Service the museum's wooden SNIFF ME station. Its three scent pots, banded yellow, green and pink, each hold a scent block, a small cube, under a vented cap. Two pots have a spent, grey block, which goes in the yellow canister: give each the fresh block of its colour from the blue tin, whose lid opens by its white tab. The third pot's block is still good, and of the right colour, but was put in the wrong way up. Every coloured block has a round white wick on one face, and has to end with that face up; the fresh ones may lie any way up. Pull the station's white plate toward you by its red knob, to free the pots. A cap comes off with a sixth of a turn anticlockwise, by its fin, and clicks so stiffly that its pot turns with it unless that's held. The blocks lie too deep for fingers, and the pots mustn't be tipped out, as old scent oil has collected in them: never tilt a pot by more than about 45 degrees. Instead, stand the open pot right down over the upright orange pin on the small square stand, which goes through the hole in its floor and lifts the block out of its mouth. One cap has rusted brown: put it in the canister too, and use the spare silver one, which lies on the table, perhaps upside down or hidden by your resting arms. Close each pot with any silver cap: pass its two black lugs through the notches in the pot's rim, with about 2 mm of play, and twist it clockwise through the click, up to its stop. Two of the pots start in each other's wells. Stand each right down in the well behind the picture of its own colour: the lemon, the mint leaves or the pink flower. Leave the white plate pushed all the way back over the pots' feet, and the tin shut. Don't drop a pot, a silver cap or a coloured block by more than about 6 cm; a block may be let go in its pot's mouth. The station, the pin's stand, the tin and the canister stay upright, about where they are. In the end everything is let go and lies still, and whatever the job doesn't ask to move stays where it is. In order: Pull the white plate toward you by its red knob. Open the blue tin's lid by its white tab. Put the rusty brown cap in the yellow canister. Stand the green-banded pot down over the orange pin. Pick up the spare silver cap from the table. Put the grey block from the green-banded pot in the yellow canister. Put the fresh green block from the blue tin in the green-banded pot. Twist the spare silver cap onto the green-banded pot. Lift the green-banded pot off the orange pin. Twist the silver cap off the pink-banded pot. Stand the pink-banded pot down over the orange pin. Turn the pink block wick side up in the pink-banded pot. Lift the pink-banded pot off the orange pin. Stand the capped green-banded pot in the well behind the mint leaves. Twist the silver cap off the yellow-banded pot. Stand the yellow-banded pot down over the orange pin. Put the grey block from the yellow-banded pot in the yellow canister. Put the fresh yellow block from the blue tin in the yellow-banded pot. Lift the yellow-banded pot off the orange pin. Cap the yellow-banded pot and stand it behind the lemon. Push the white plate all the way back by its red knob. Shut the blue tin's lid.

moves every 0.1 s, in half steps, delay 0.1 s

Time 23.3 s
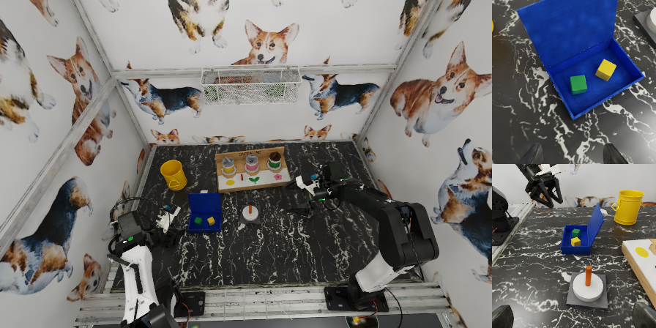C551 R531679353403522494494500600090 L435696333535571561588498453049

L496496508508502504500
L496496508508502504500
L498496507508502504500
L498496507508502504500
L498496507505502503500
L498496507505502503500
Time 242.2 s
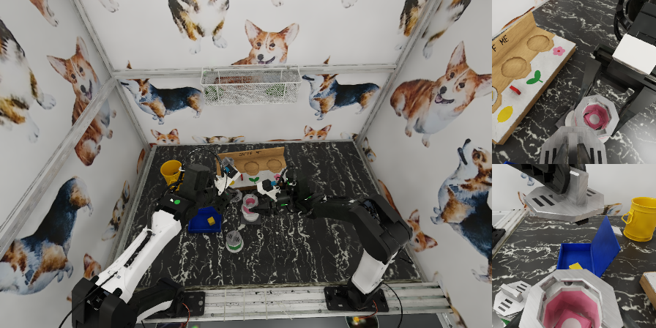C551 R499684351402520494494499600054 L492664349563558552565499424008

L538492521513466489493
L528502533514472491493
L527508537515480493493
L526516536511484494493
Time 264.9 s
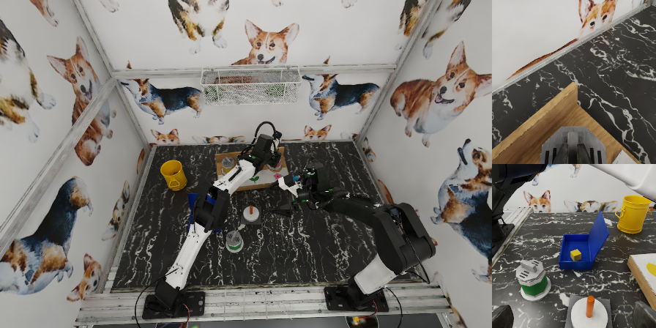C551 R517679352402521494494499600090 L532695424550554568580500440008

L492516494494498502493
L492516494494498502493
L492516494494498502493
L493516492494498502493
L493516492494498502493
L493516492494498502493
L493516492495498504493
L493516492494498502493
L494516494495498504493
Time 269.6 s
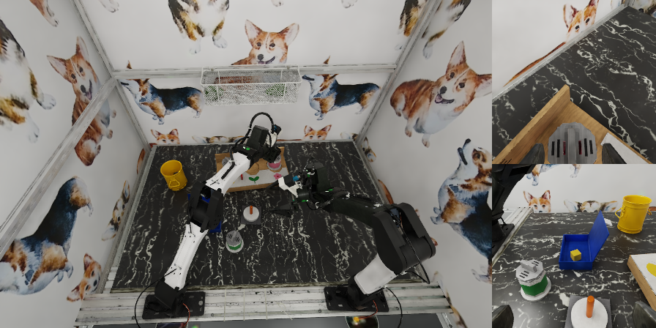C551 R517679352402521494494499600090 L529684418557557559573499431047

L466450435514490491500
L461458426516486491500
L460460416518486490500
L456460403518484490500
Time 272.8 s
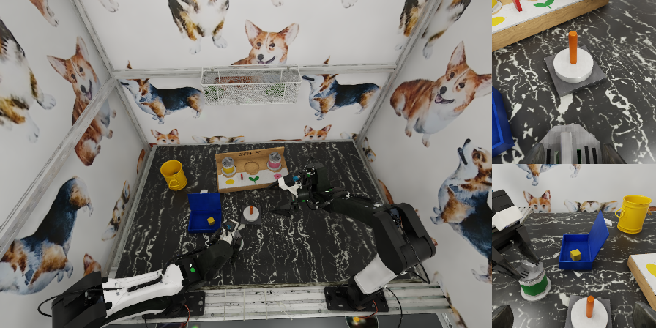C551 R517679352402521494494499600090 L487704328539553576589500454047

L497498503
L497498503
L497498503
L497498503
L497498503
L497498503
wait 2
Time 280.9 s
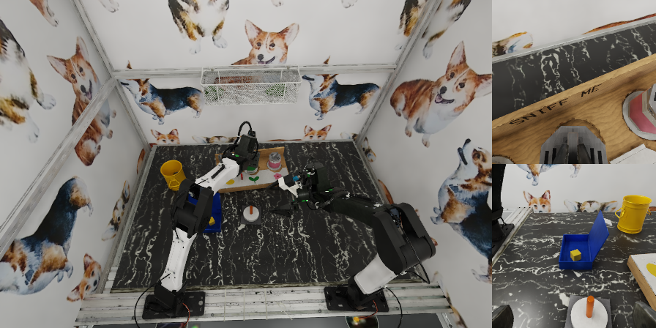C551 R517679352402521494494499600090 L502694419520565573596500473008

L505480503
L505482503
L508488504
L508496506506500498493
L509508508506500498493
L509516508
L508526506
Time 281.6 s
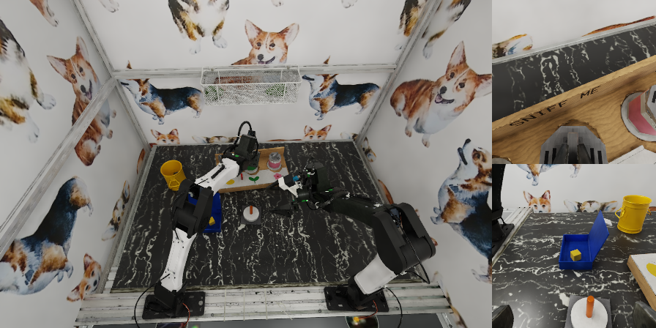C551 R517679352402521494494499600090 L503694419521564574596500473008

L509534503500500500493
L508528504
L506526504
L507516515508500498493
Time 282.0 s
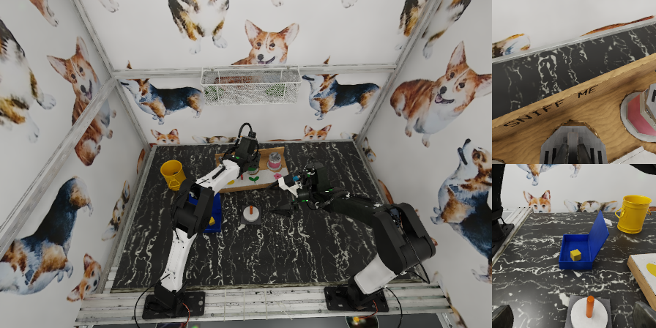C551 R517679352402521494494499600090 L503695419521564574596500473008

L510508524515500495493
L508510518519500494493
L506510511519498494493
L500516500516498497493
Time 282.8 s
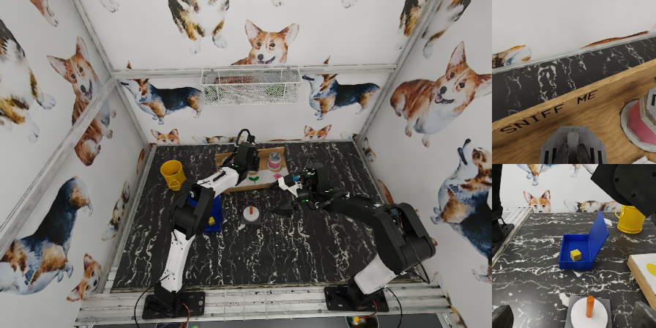C551 R517679352402521494494499600090 L504696420524554581596499472008

L499516498
L499518498
L499518498
L499518498
L499516498
L499516498
L499516498
L499516498
L499516498
L499516498
L499516498
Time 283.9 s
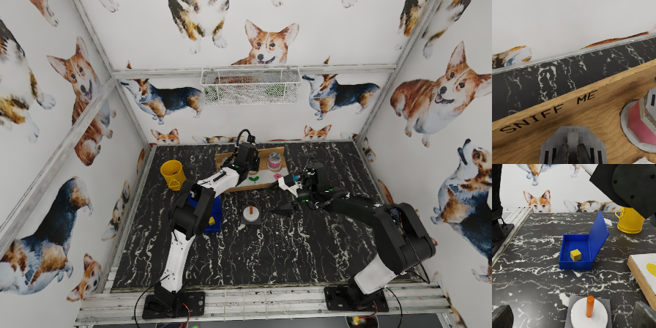C551 R517679352402521494494499600090 L504696420523553581596499473008

L499516498
L499516498
L499514498
L499514498
L499514498
L499514498
L499514498
L499514498
L499514498
L499514498
L499514498
L499512498
L499512498
L499512498
L499512498
L505512496496514501493
L511512494498526501493
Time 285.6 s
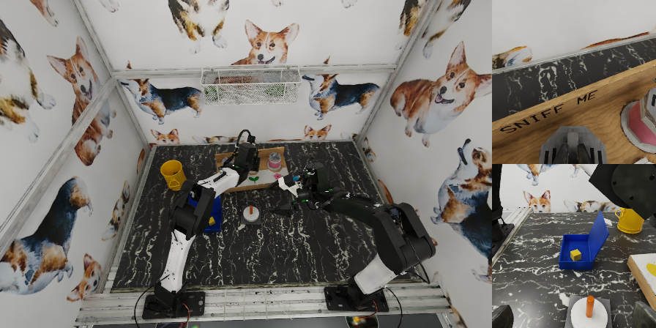C551 R517679352402521494494499600090 L504696420523553582596500473008

L505512496498528501493
L503512495496526499493
L502512493494520500533
L504512492494514500533
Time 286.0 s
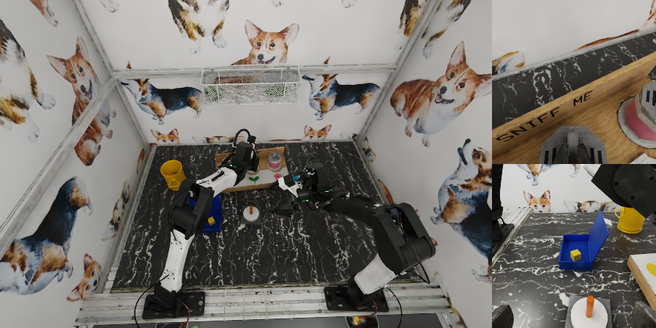C551 R517679352402521494494499600090 L504696420530552580593501464012

L502510493496510499524
L498510494496506499500
L497510497496504499500
L496510495494504500500
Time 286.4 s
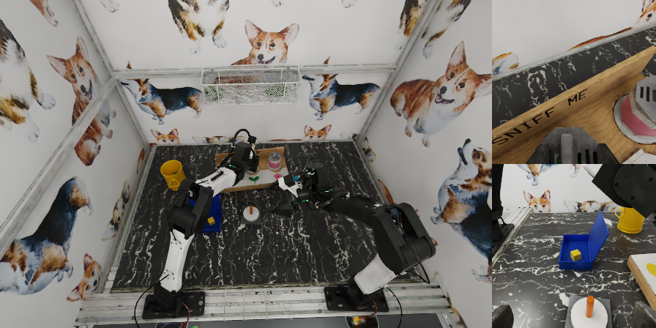C551 R517679352402521494494499600090 L505696420533552579592501461039

L496510495494504500500
L496510495494504500500
L493496485490504503500
L488484477489502504500
L483456474489500504500
L477430474489496504500
L464398486496482499508
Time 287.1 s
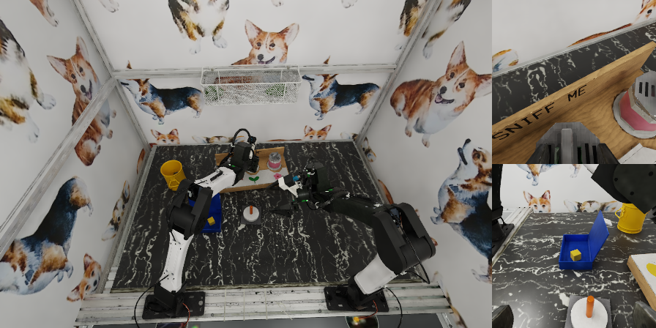C551 R517679352402521494494499600090 L504696417532557576592501461039

L455366504506466494508
L428374505512440492500
L405396497513418494500
L386428487511404496500
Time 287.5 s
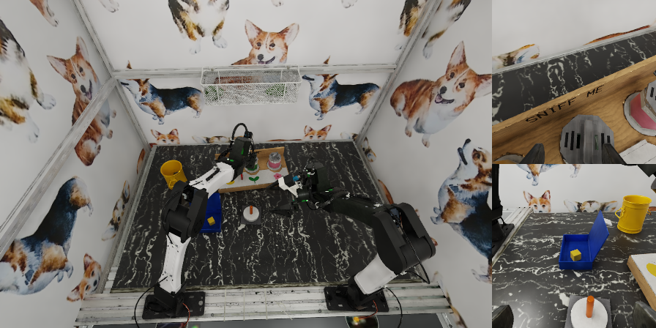C551 R517679352402521494494499600090 L498689417519558579597502476046

L382454480510398497500
L390458485511402496500
L398450496517406494500
L423462508519426494500
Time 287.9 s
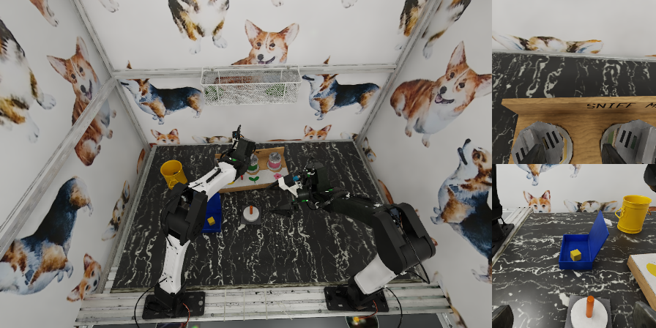C551 R517679352402521494494499600090 L482684416479555580597502524046

L441492507515442495500
L458524499506462498500
L470532499504474499500
L482528502506484500500
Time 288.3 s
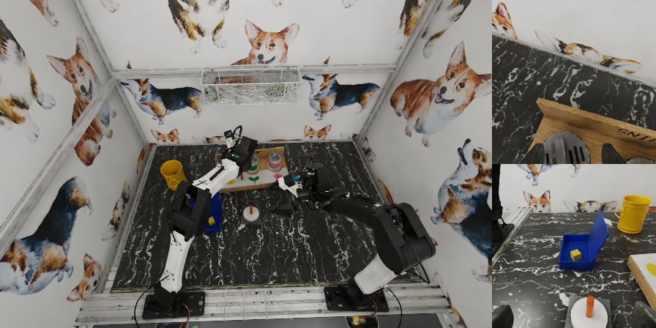C551 R517679352402521494494499600090 L477687416464553577590500543046

L485528501506488500500
L487536498504490501500
L489540497503492501500
L491524499503494501500
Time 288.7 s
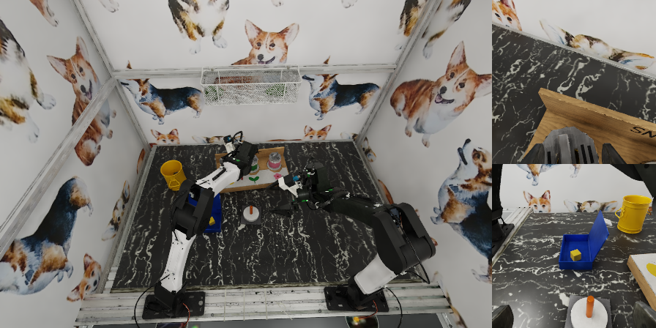C551 R517679352402521494494499600090 L475694416460553575589501546047

L492506502504494501500
L492496502504494499500
L492496501504494499500
L492496501
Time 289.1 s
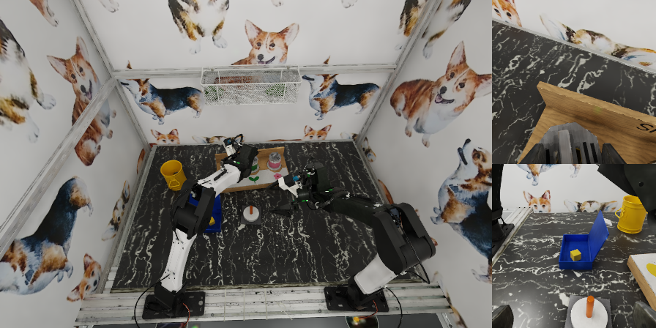C551 R517679352402521494494499600090 L475696416460553575588501547047

L492496501
L492496501
L492496501
L492496501
L492496501
L492496501
L492496501
L494496500
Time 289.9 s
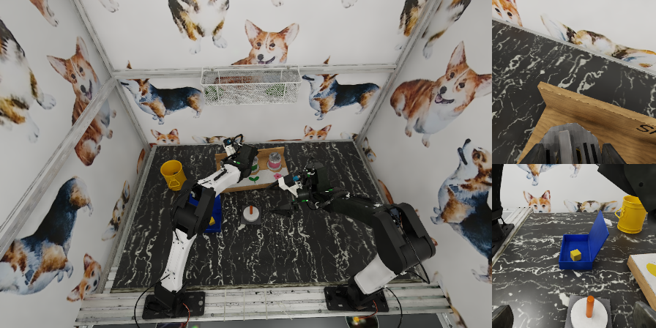C551 R517679352402521494494499600090 L475696416459552575588500548047

L496498499
hold
hold
hold
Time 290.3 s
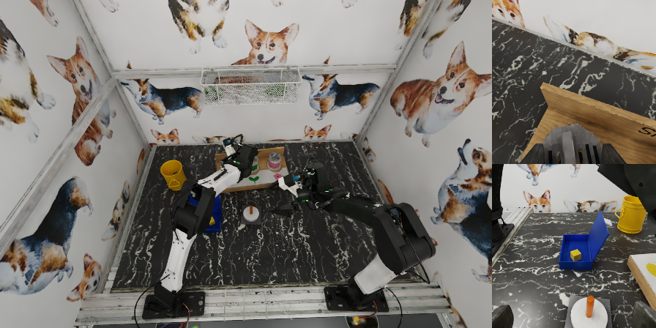C551 R517679352402521494494499600090 L475696416459552575587499549047

L500500500499502503460
L500500500498502501460
L500500500498502501474
L502500499498502501493
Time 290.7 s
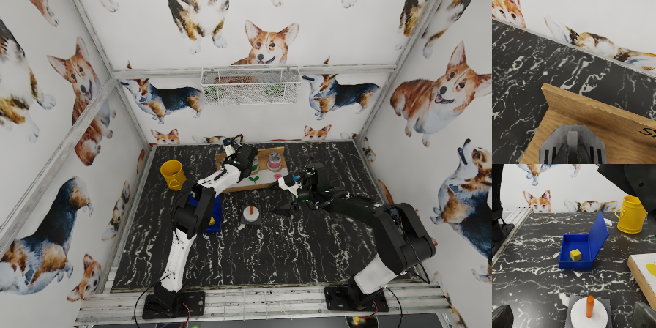C551 R517679352402521494494499600090 L475696416458552575587500549008

L504500501498502501493
L504500501498502501493
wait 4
L497488499494502502493
L494476496491502505493
L494452496493502504493
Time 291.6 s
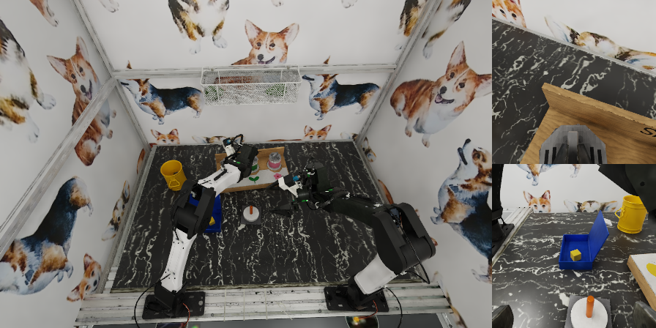C551 R517679352402521494494499600090 L474696415458552574587501549008

L495430497
L507394502506506498493
L519364506513512494493
L534358489518530490493
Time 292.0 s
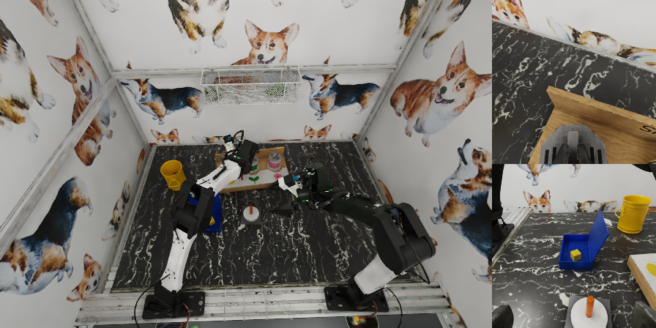C551 R517679352402521494494499600090 L475692415457555572588506548008

L544358467519548487493
L543378438518570490493
L548394428518586492493
L552414422518600492493
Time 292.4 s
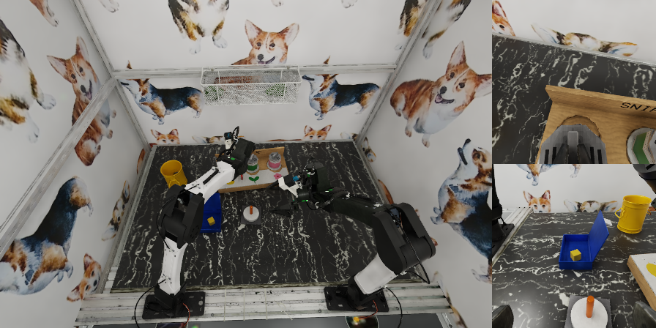C551 R517679352402521494494499600090 L477683405478559578597506523008

L559424422518608492493
L557426423520612489493
L558424420521616487493
L564422412522618484493
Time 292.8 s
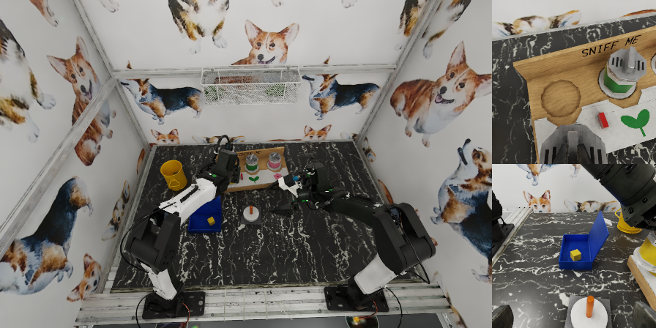C551 R517679352402521494494499600090 L480684392512564576598504481008

L566426405522622482493
L566430394520622479493
L563436383516624478493
L557438378514620479493
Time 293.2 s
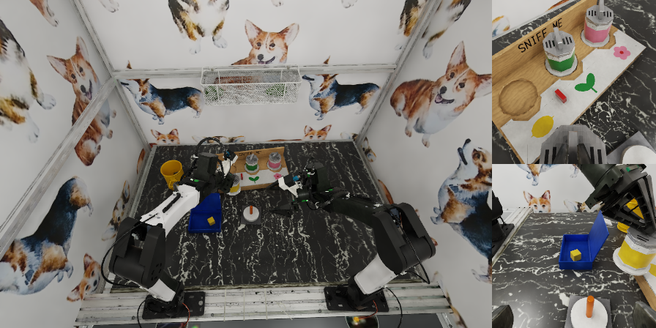C551 R517679352402521494494499600090 L485682378556562555572497431008

L553436378516618478493
L548426390518612477493
L544428402520606477493
L540444411516596478493
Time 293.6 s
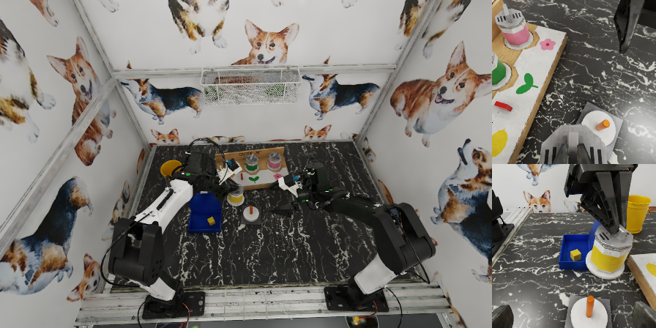C551 R517679352402521494494499600090 L489679366576560525535495407008

L535454413510588480493
L545462426508572480493
L557464437508558479493
L564472437505542477493
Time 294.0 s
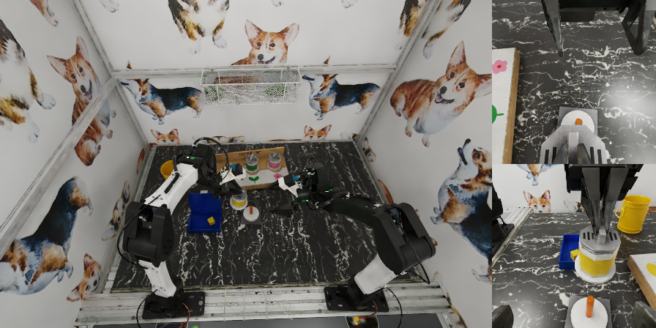C551 R517679352402521494494499600090 L493679359580560497498498400008

L562474440501530479493
L543468457500518479493
L526468470498510480493
L514466479498506480493
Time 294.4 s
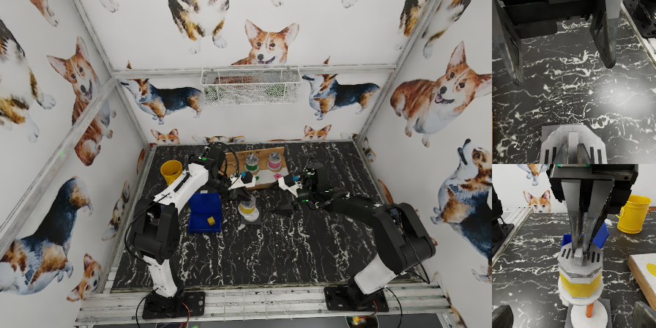C551 R517679352402521494494499600090 L501680353579560486484499401008

L511466482498506480493
L511466482498506480493
L511466482498506480493
L511466484498504480493
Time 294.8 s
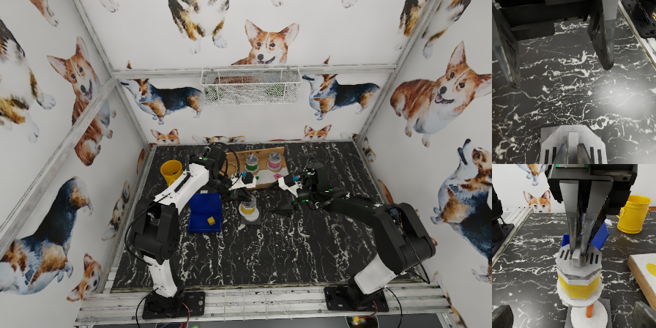C551 R517679352402521494494499600090 L501680352579559486483499402008

L511466484498504480493
L511466484498504480493
L511466484496504480493
L511464484498504480493
L511464484498504480493
L511466484498504480493
L511466484498504480493
L511464484498504480493
L511464484498504480493
L511464484498504480493
L511464484498504480493
L511464484498504480493
L510466484498504482493
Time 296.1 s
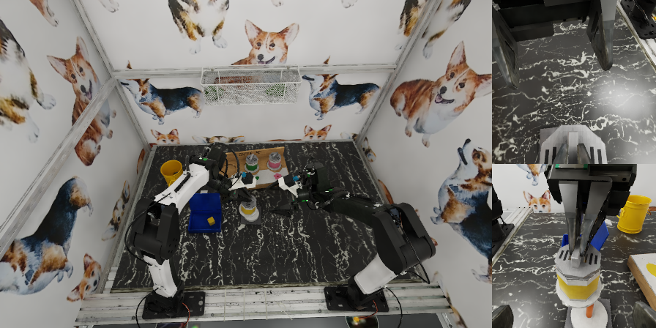C551 R517679352402521494494499600090 L501680352580558485482498402008

L508468487499504484493
L508470491500502487493
L504472492501502489493
L504474492501502491493
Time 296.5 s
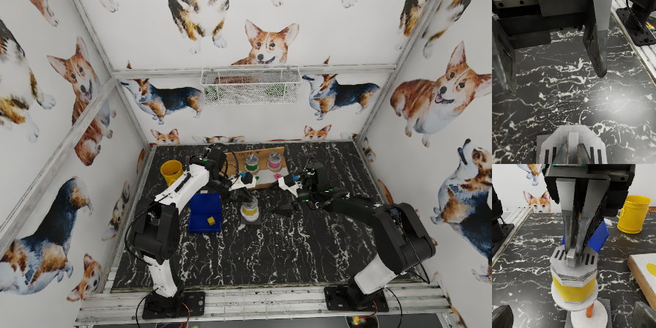C551 R517679352402521494494499600090 L502679351582555483482497402008

L504474492501502491493
L503476495503502491493
L503476495503502491493
L503476495504502492493
L503476495502502493493
R481500506503506503500 L503476495502500493493
R463498514504510505500 L503476495504500492493
R445508512502512506500 L503476495504500492493
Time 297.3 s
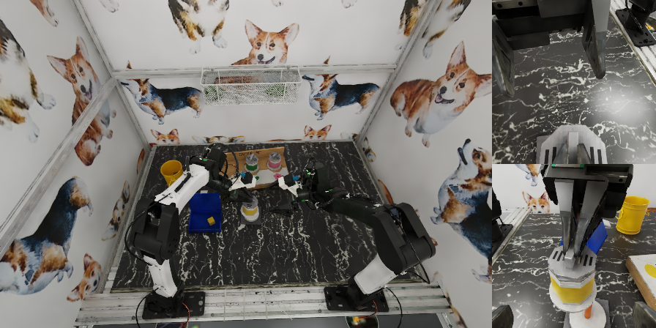C551 R516678352402520495495498600090 L502679351582555483481498402008

R435516507499512504500 L502476493502502493493
R435522502497512503500 L503476495502502493493
R435522500497512503500 L503474495502500493493
R443520500496510501500 L503474497504500492493
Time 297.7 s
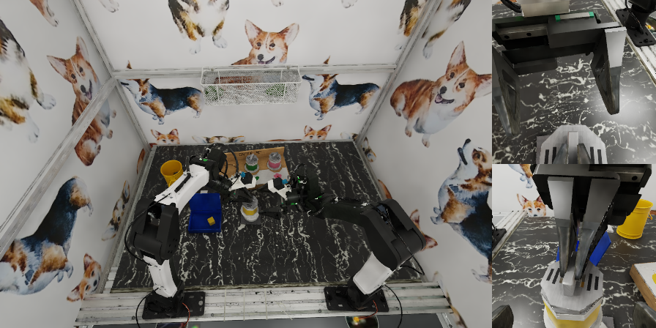C551 R506681351402519497497498600090 L502679351582555483481498402008

R451520497496508501500 L503474497504500492493
R471514501496508501500 L503474495502502493493
R484508503498508501500 L503476495502502493493
R494504506498506501500 L503474495502500493493
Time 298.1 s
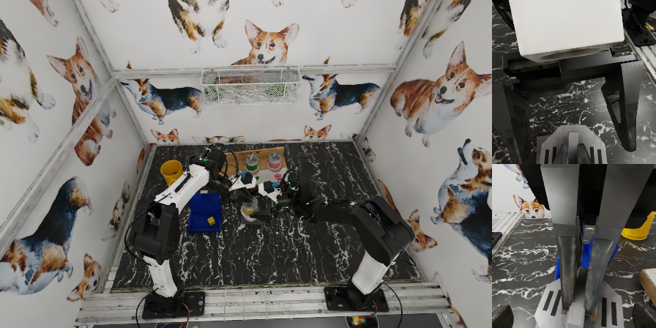C551 R499684350402519499499500600090 L502679351582555483481498402008

R495504504 L503474497504500492493
R496506501 L503474495504500492493
R496506501 L503476495502502493493
R496506501 L503476495502502493493
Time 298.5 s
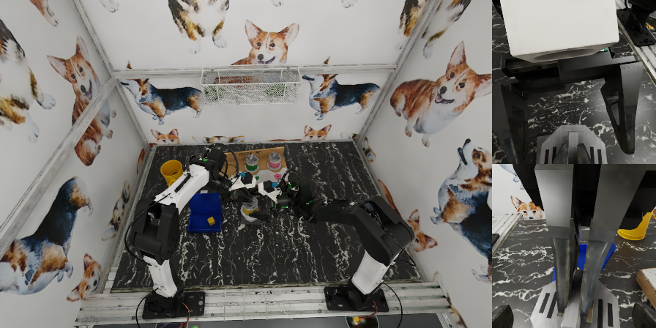C551 R499684351402519500500500600090 L502679351582555483481498402008

R496506501 L503476495502500493493
R496506499 L503474495502500493493
R496506501 L503474495502500493493
R496506499 L503474495502502493493
R496506499 L503476495502502493493
R496506499 L503474495502500493493
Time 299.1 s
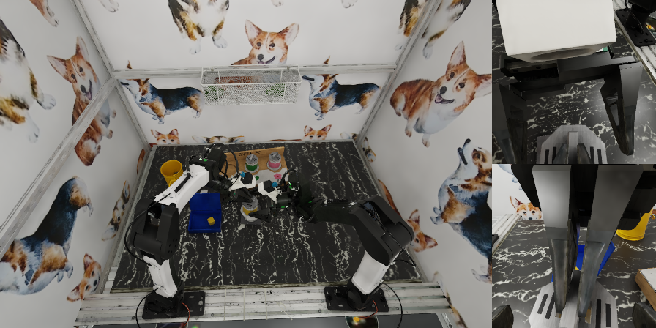C551 R499684351402518501501500600090 L502679351582555483481498402008

R496506499 L503474497502500493493
R495506497 L503474495502500493493
R495506497 L503474495504502492493
R497504499 L503474495504502492493
R499504498 L503476495502500493493
R500504500 L503474497502500493493
R500504500 L503474495502500493493
R499504498 L503474495502502493493
R499504498 L503474495502502493493
R500504500 L503474495504500492493
R499504498 L503474497504500492493
R499504498 L503474495502500493493
R500504500 L503476495502502493493
R499504498 L503476495502502493493
R499504498 L503476495502500493493
R499504498 L503474497504500492493
R500504500 L504464494503502489493
R500504500 L505456490504502486493
R499504498 L505456490504502486493
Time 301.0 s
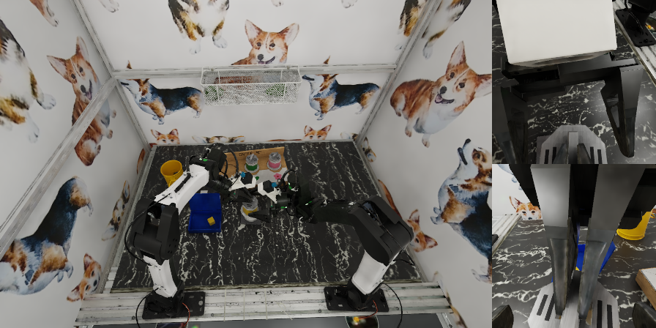C551 R499684351402518501501500600090 L502679351582555483481498402008

R499504498 L506458492505502488493
R499504498 L504464492503502489493
L503468495503500491493
L501478497502500493493
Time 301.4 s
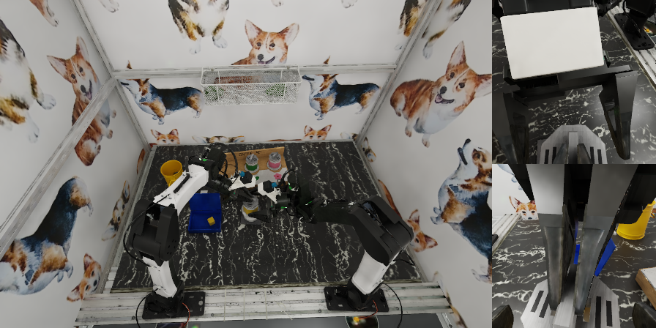C551 R499684351402519501501500600090 L503677351583553483481499402008

L500490500501500497493
L499490498
L499488498
L499488498
L499488498
L499488498
L500488500
L500488500
L500488500
L500488500
L500488500
L500488500
L500488500
L502488499
L502490499
L501490497
L501490497
L501490497
L501490497
L501490497
L501490497
L501490497
L502490499
L502494499
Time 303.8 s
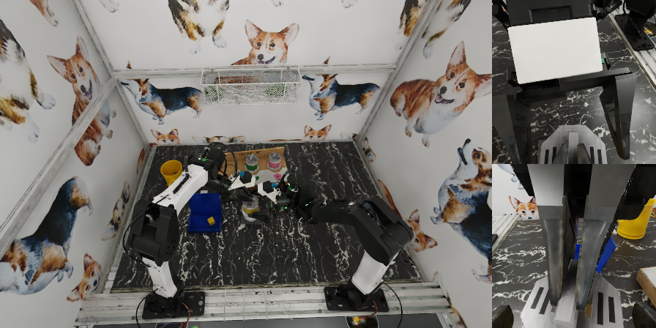C551 R499684351402519501501501600090 L502677351583553484481499402008

hold
hold
hold
R500500500500500500460
R500500500500500500460
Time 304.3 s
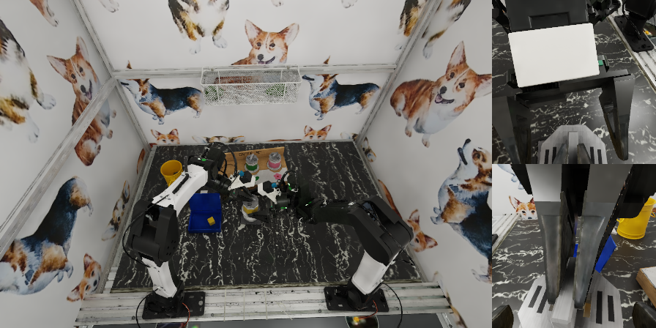C551 R499684351402519501501501600073 L502676350584552483481499402008

R500500500500500500470
R500500500500500500489
R500500500500500500489
R500500500500500500489
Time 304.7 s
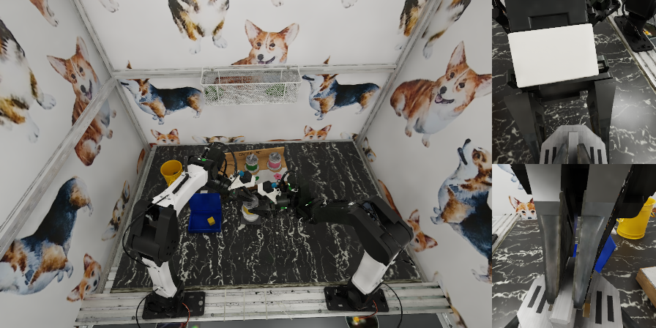C551 R499684351402518501501500600054 L502676350584552483481499402008

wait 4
L502498518503478501493
L503496535504458501493
L501496535506442500493
L500494538509432501493
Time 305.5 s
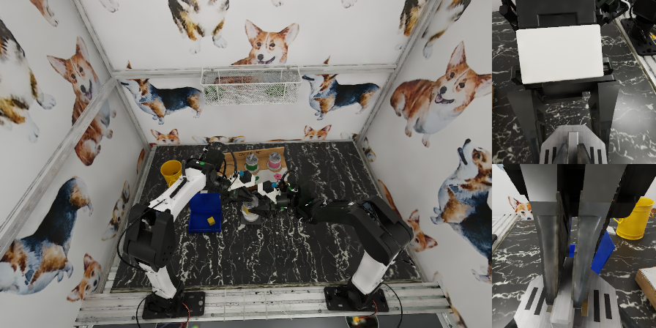C551 R499684351402518501501500600054 L502676350585552491490498401008

L498496539506426500493
R503504503 L495498542504420501493
R504504505 L491498543504418501493
R502504508 L487500544504416501493
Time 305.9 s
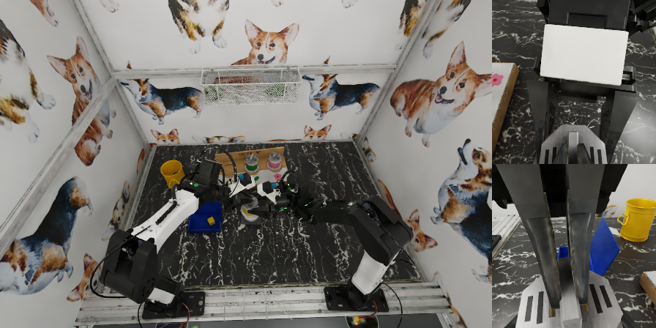C551 R498684349402518499499500600054 L502676350582554519524499403008

R502504508 L485502543506416500493
R503504510 L482502542506414498493
R504504511501506497490 L481502538506416498493
R504504511501506497490 L478502537506416498493
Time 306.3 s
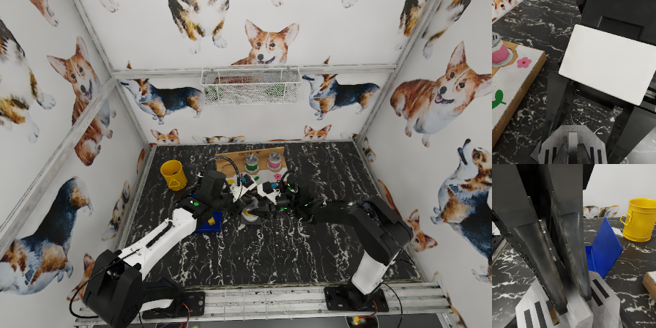C551 R498684349402518498498501600054 L502676350573555541549500413008

R504504513501506497490 L486502528508430498493
R502504514502506499490 L494502519508442498493
R502500514504506499490 L494500519510458497493
R501496515506506500490 L494498519510472497493
